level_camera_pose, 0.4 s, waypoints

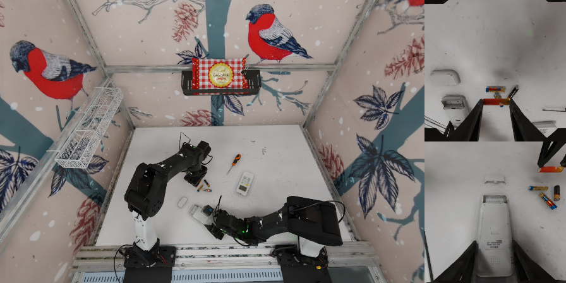R -13 862 255, -64 65 41, 53 -1 85, 56. L -77 816 424, 1 100 1, 52 -1 85, 42. Camera 875, 0 77 64, 100 0 0
R497715314436565541553499585056 L481704356501600501552499585042

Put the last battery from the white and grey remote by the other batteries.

R497715314436565541553499585040 L480709359500600499553500585032
